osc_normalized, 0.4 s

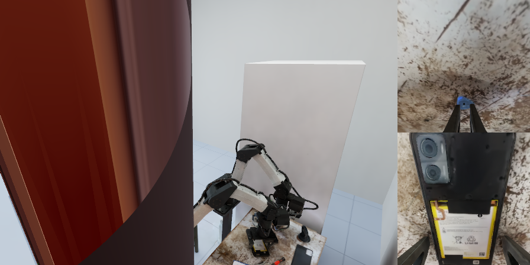R 275 86 14, -6 1 -100, 71 71 -4, 88. L 291 256 20, -1 -1 -100, 71 -70 -1, 12. Camera 530 -649 874, -62 70 -36, 75 66 0

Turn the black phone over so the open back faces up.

[-0.004, -0.008, 0.198, -0.002, -0.003, -0.003, -0.86, 0.001, 0.004, -0.002, 0.003, -0.004, 0.000, 0.75]
